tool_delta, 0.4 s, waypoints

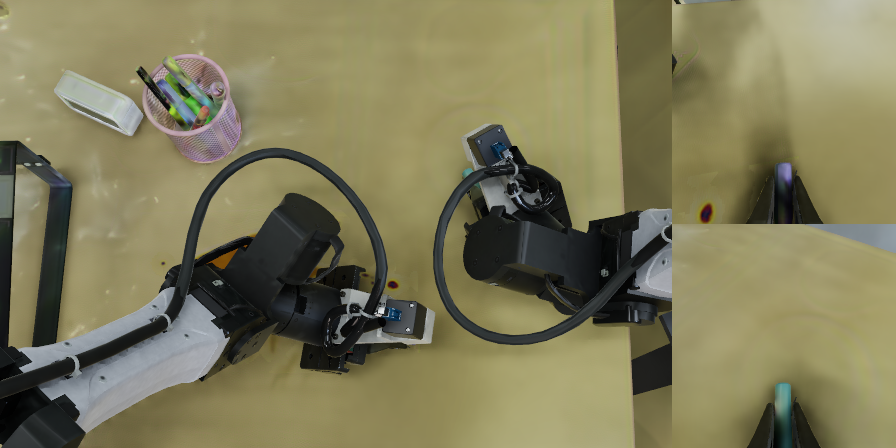R 82 859 276, -37 62 69, 88 -1 48, 12. L -9 859 122, 73 67 -12, -16 0 -99, 12. Camera 873, -8 96 27, 100 8 0

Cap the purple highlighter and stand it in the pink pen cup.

R526482451527477485488 L515500427535493496488
